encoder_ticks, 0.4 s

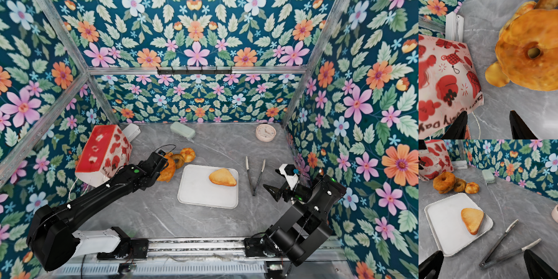R joints -52 72 50 -85 -70 -108, 216 -320 214, 66 67 -35, 71 -71 -1, 92. L joints -34 74 53 -45 -41 5, 295 237 166, 61 38 -69, -29 -71 -64, 49. Camera -115 -55 884, 63 -1 -77, -1 -100 0
1452,2866,2614,1086,1250,819,92,1659,2890,2653,1533,1583,2104,49

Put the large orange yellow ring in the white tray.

1452,2866,2614,1086,1250,819,93,1635,3051,2796,1453,1650,1966,50
